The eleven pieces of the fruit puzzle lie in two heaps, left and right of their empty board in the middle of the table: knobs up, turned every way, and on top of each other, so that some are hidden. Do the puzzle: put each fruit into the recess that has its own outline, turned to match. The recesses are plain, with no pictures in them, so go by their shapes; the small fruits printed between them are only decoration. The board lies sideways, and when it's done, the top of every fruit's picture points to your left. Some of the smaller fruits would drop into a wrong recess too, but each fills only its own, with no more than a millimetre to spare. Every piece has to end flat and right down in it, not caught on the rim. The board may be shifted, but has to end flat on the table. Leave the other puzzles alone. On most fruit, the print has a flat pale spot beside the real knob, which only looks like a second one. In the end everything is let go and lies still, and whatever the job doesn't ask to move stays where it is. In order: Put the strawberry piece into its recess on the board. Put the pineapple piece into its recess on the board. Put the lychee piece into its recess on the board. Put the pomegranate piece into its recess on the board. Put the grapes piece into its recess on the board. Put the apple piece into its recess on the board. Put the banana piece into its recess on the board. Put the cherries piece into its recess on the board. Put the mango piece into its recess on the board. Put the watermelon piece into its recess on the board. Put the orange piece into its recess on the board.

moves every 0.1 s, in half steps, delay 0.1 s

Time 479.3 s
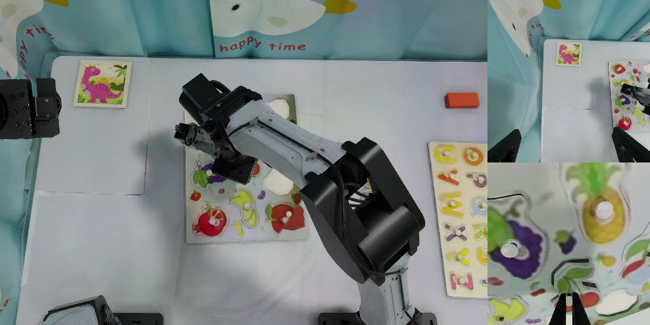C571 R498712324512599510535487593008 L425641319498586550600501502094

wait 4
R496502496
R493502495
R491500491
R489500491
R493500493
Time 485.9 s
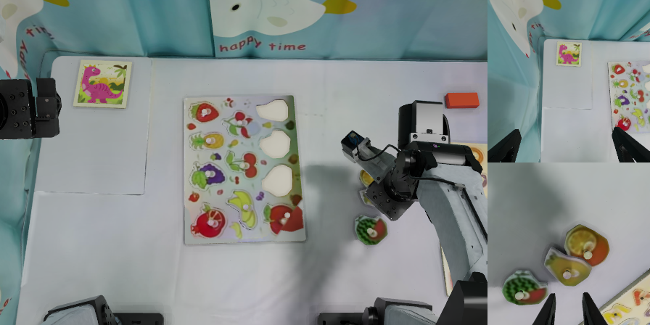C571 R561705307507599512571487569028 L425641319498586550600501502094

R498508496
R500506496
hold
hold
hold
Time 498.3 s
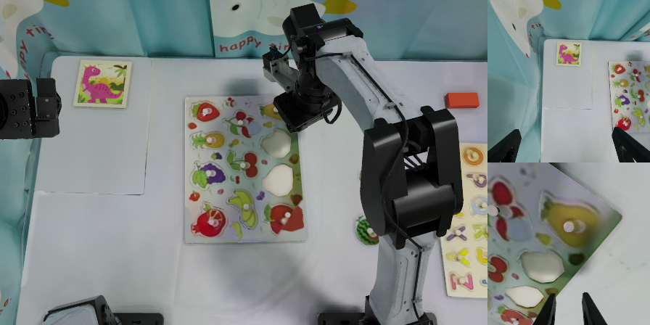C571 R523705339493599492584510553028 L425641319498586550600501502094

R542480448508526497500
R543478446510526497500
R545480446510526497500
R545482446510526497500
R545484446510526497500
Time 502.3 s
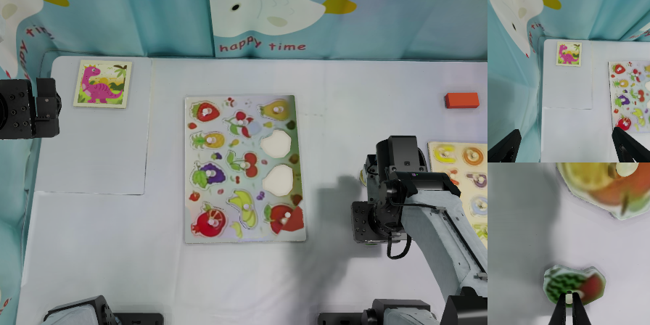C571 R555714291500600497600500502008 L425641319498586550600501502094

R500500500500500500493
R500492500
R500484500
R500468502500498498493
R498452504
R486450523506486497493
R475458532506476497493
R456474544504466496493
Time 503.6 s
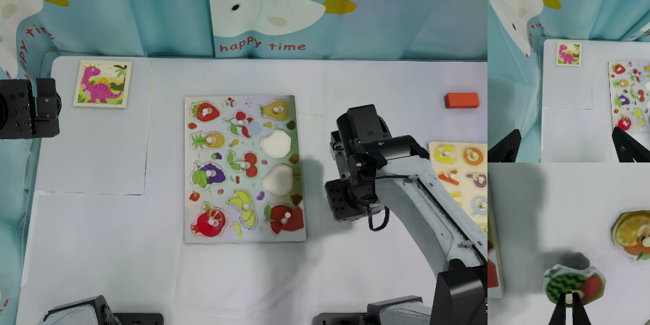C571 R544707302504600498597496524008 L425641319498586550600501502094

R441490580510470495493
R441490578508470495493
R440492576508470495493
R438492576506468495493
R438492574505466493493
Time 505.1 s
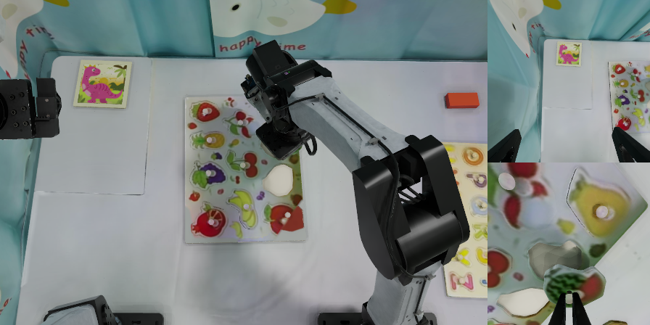C571 R519707332510599508577487562008 L425641319498586550600501502094

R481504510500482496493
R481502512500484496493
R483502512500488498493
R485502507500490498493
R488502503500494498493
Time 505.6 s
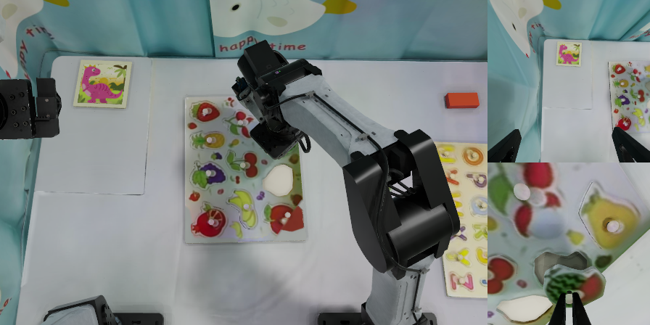C571 R517708333511599508573486567008 L425641319498586550600501502094

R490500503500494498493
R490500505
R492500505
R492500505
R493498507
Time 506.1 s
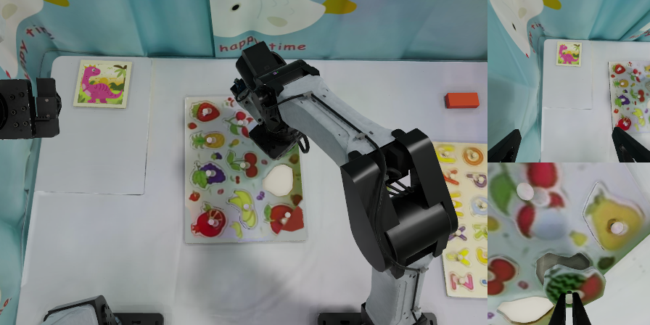C571 R516709333512599508572486568008 L425641319498586550600501502094

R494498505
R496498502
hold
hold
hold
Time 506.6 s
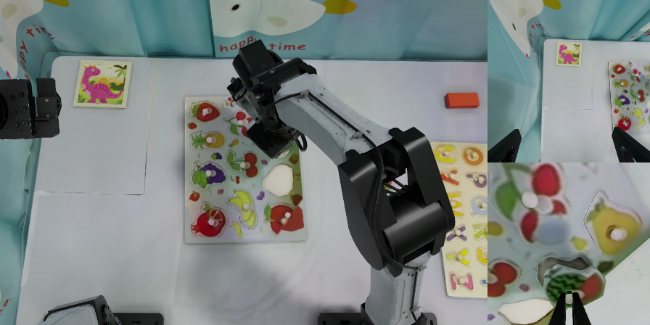C571 R515709334512599508571486569008 L425641319498586550600501502094

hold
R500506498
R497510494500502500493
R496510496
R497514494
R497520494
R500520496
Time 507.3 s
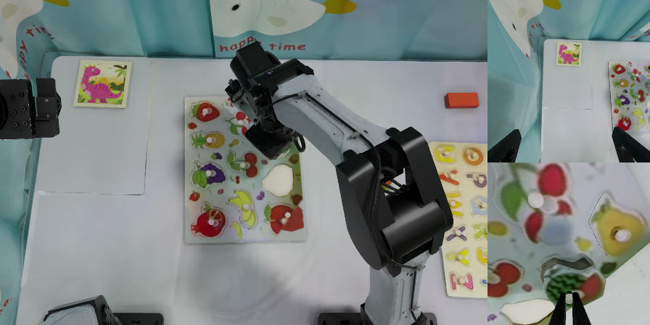C571 R515709334512599508570486570008 L425641319498586550600501502094

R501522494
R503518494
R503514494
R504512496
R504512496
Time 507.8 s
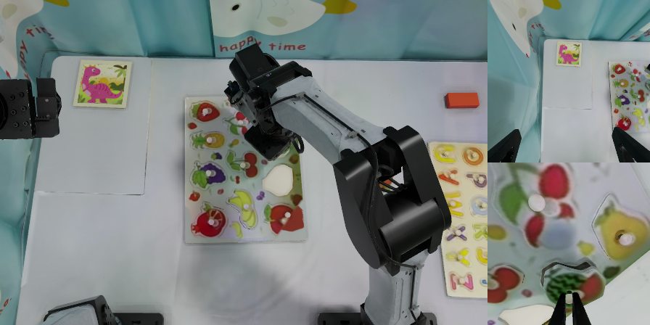C571 R514710334512599508570486570008 L425641319498586550600501502094

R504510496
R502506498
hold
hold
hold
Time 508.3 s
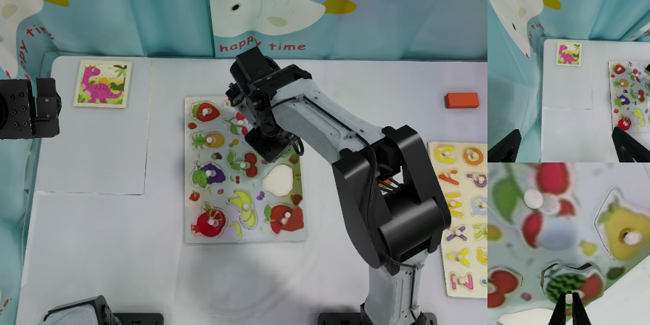C571 R515712333512599508571486569008 L425641319498586550600501502094

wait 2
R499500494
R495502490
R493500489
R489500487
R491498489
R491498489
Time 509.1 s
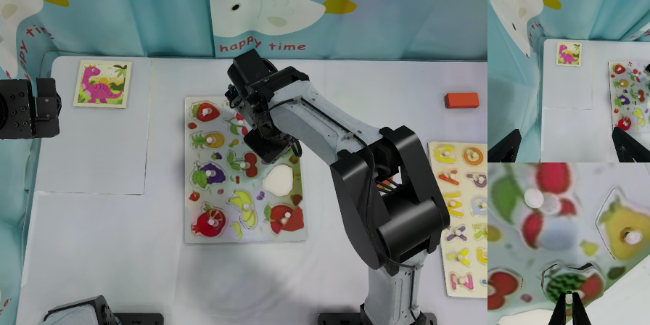C571 R515712333514599509571484568008 L425641319498586550600501502094

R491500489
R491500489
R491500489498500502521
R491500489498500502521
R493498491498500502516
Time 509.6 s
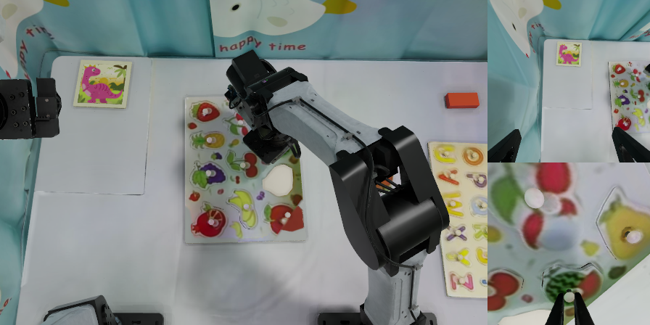C571 R514712332514599509571484568020 L425641319498586550600501502094

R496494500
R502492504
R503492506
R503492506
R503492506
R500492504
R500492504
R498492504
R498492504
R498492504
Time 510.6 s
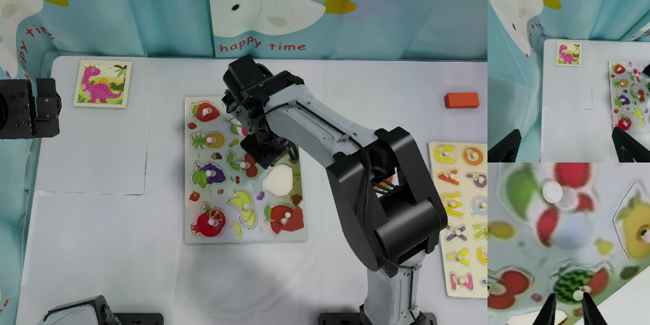C571 R513713331514599507571485569028 L425641319498586550600501502094

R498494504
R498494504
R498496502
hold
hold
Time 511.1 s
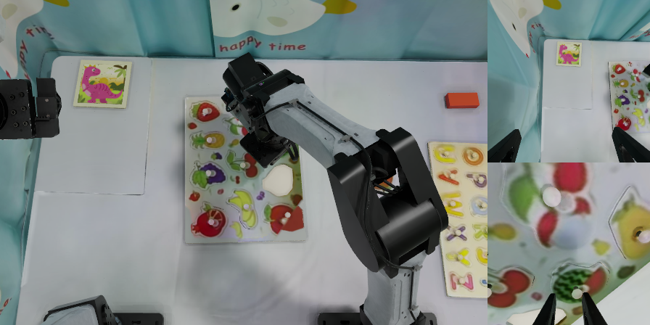C571 R513712331513599508571485569028 L425641319498586550600501502094

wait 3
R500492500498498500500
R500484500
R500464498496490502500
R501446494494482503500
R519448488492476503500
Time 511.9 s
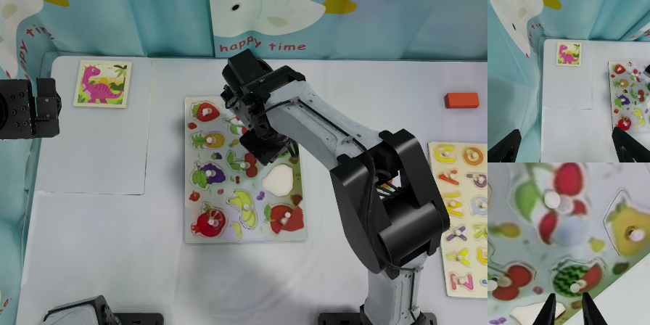C571 R513709331513599508570485569028 L425641319498586550600501502094

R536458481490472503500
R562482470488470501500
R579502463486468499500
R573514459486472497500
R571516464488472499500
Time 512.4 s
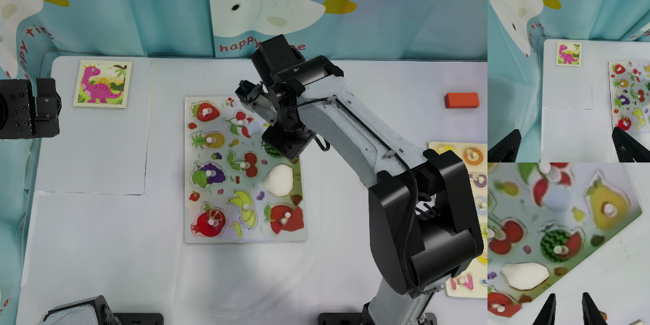C571 R522701330509599508562488577028 L425641319498586550600501502094

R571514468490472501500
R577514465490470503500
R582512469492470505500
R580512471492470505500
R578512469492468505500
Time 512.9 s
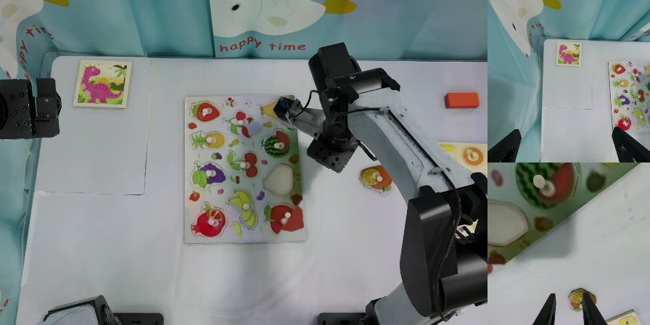C571 R539701324508600504554492584028 L425641319498586550600501502094

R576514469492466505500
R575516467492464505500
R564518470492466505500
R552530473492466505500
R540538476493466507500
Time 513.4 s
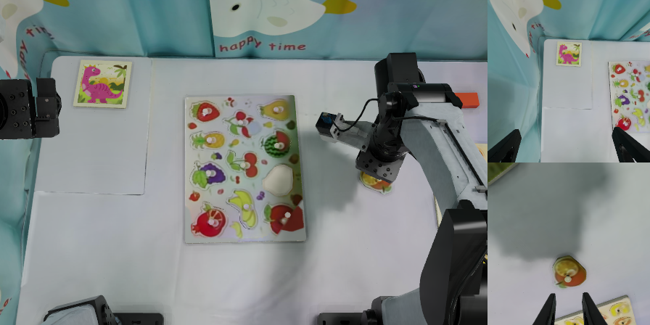C571 R557701320506600502543495590028 L425641319498586550600501502094

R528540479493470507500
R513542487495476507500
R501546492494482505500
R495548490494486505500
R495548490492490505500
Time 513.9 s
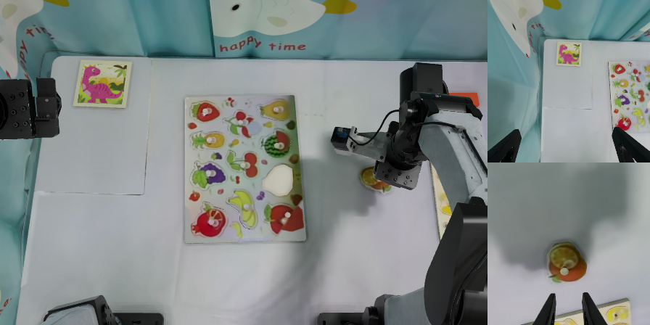C571 R562705318505600503533496594028 L425641319498586550600501502094

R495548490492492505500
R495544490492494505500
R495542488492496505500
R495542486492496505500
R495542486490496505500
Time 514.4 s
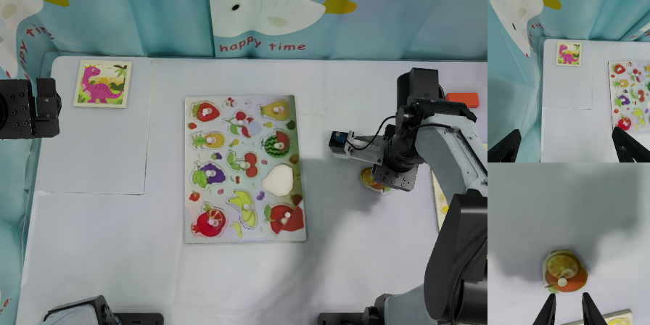C571 R562709319505600504530495595028 L425641319498586550600501502094

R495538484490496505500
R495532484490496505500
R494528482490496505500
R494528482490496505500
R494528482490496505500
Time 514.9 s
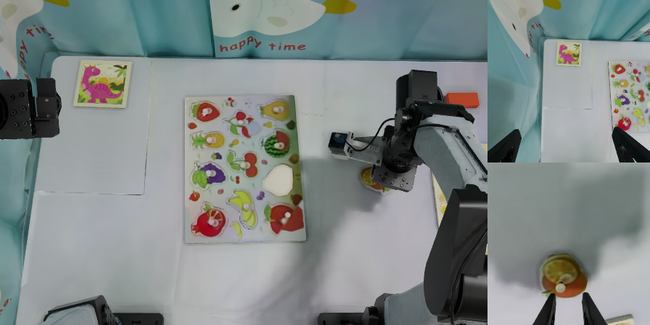C571 R563710319505600504530495595028 L425641319498586550600501502094

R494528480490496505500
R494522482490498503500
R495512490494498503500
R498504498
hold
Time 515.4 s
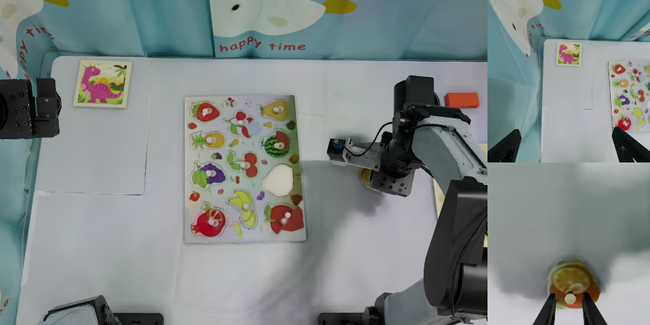C571 R562714317503600500529499596028 L425641319498586550600501502094

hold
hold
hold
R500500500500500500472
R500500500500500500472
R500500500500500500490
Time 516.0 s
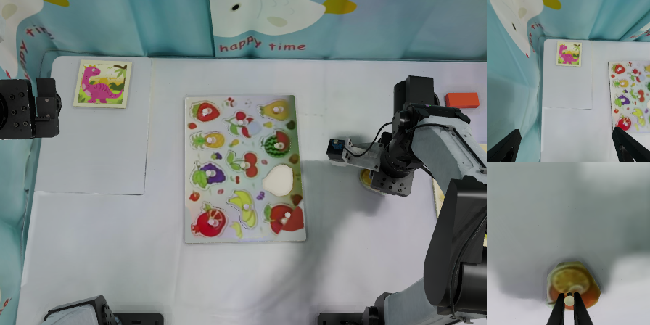C571 R562714317503600500529499596010 L425641319498586550600501502094

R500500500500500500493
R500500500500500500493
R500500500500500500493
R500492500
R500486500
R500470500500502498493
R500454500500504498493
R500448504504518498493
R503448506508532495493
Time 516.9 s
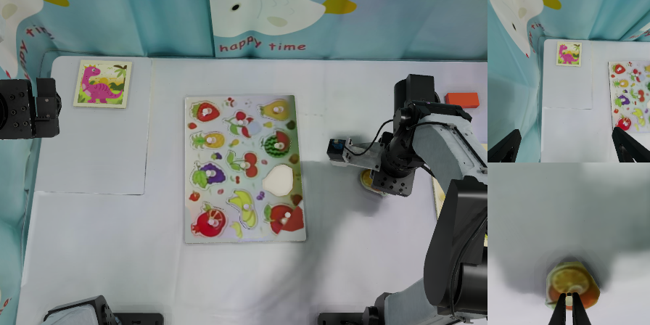C571 R562712316502600498529501596008 L425641319498586550600501502094

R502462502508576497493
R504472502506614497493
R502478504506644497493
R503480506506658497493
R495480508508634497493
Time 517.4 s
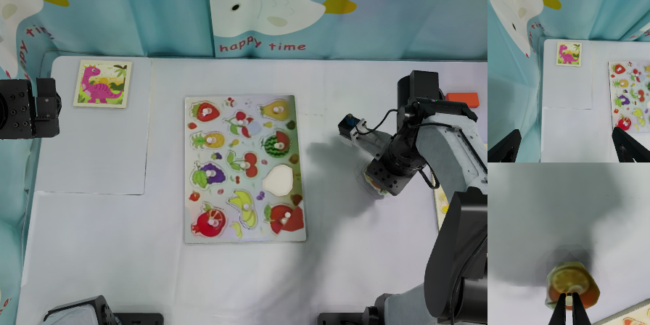C571 R562709315502600497573500568008 L425641319498586550600501502094

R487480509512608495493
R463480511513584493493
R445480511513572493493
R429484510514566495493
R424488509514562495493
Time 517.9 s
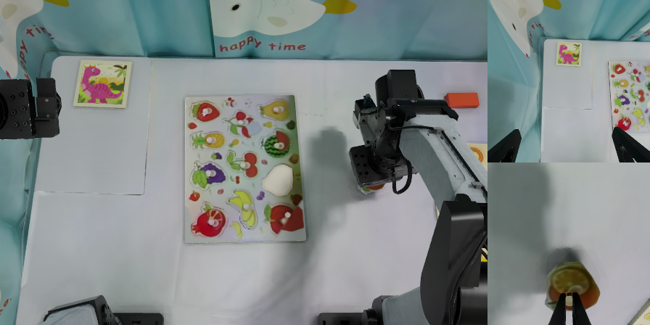C571 R554708315502600498598498517008 L425641319498586550600501502094

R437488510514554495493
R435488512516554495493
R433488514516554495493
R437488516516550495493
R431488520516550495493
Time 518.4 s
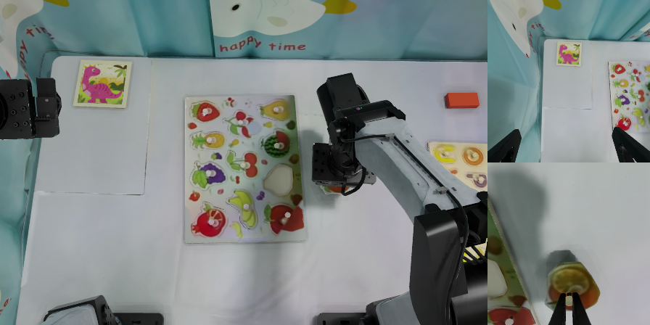C571 R538708314503600500600497491008 L425641319498586550600501502094

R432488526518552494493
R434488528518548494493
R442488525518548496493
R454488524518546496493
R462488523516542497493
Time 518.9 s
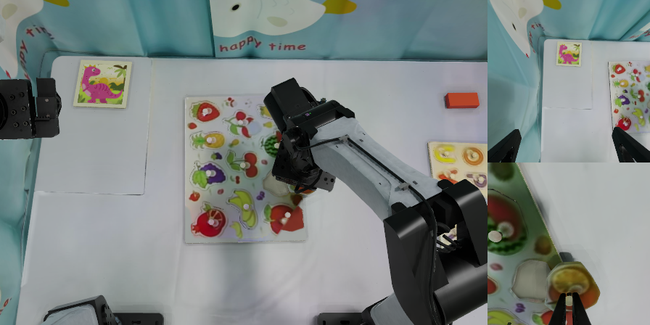C571 R523708314505600502595496468008 L425641319498586550600501502094

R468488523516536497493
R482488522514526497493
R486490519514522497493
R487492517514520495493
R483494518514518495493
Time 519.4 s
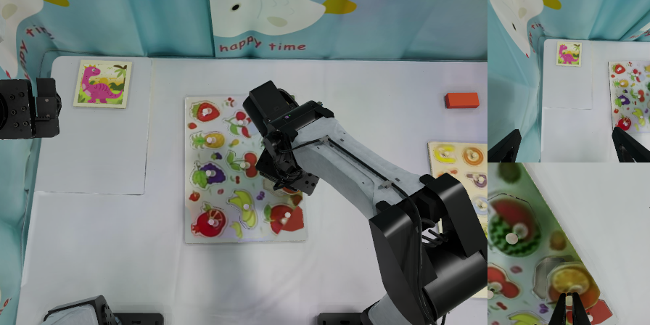C571 R518708314506600504588497453008 L425641319498586550600501502094

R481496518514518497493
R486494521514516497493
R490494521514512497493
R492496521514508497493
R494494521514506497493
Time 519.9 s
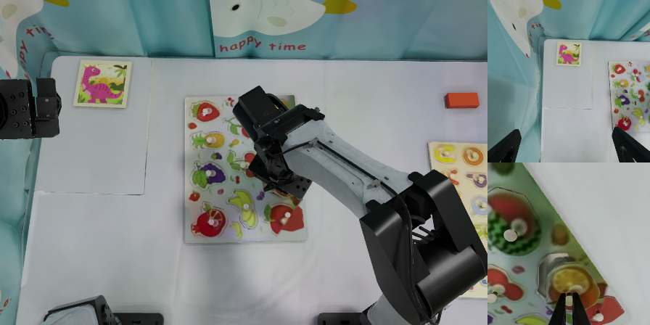C571 R515709313506600504584497447008 L425641319498586550600501502094

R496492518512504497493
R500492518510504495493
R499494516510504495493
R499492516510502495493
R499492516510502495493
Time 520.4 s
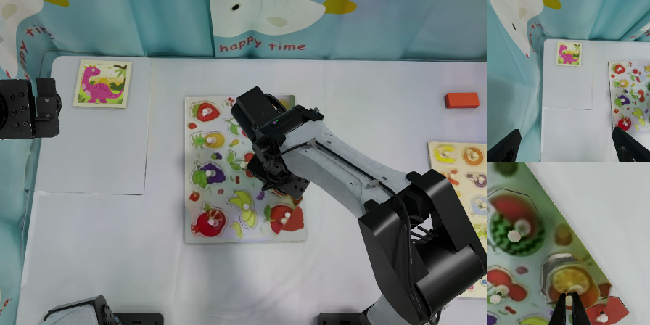C571 R515710314506600505584498445008 L425641319498586550600501502094

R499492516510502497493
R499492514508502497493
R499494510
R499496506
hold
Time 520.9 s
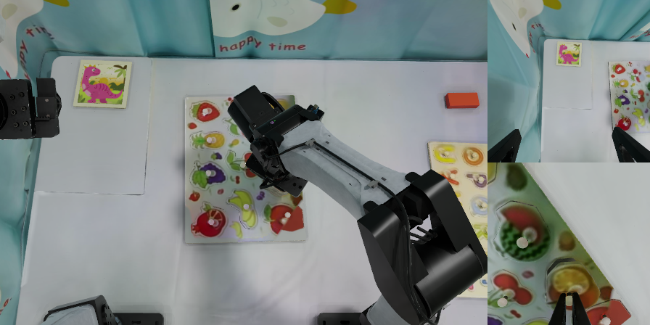C571 R515709316508599509583498444008 L425641319498586550600501502094

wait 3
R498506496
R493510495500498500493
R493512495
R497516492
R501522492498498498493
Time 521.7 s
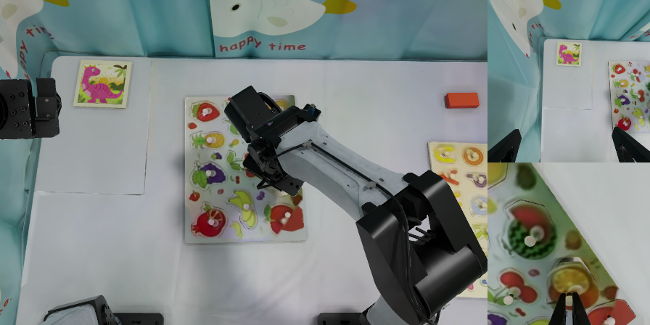C571 R513709316508599511584500445008 L425641319498586550600501502094

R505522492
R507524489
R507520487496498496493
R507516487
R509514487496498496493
